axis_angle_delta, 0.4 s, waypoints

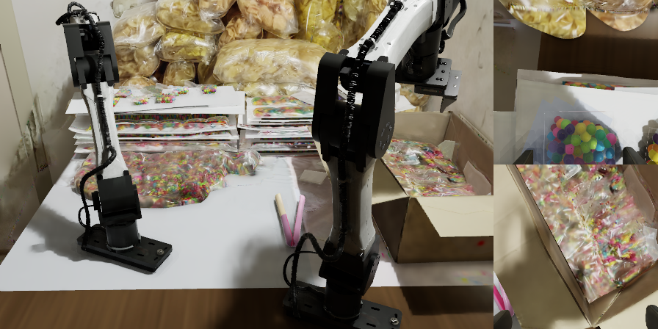R 275 -277 319, 48 -2 -88, -2 -100 2, 94. L 400 583 182, 44 25 -86, 50 -86 0, 60. Camera -629 -319 642, 81 35 -48, 40 -92 0

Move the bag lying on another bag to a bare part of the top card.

right position: 0.0 0.0 0.0
left position: -0.9 -0.9 2.8; rotation: -0.49 0.45 -0.75 0.5; gripper: 6.1
